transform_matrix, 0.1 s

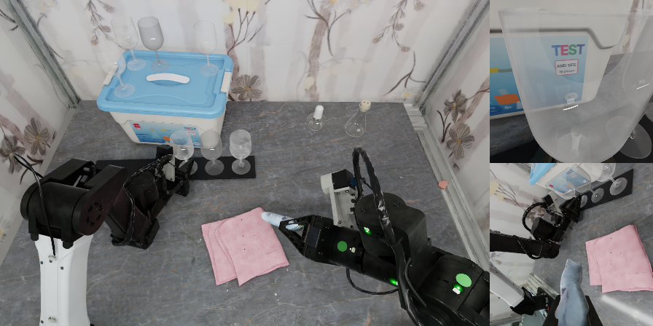R 207 -73 218, 50 70 -51, 15 -65 -75, 21. L 478 176 40, 92 -36 -15, -36 -93 1, 32. Camera -6 -2 712, 58 2 -81, 2 -100 -1
right matrix: 0.854 0.153 0.497 0.207 -0.293 -0.648 0.703 -0.073 0.429 -0.746 -0.509 0.218; gripper: 0.021
left matrix: 0.141 -0.363 0.921 0.478 -0.042 -0.932 -0.361 0.176 0.989 0.012 -0.146 0.040; gripper: 0.032

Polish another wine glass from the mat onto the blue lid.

right matrix: 0.854 0.152 0.497 0.207 -0.293 -0.648 0.703 -0.073 0.429 -0.747 -0.509 0.218; gripper: 0.000
left matrix: 0.141 -0.365 0.920 0.478 -0.042 -0.931 -0.363 0.175 0.989 0.012 -0.146 0.040; gripper: 0.029
